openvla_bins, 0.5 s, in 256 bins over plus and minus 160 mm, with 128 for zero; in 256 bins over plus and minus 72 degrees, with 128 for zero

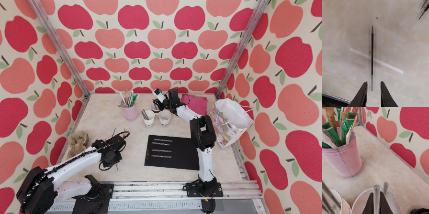R -44 -39 981, -76 -12 64, 54 -67 51, 7. L -275 329 820, -6 55 83, 89 -35 30, 19. Camera 890, 1 -63 -78

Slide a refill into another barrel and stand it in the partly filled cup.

141 133 113 125 133 127 53 128 128 128 128 128 128 53
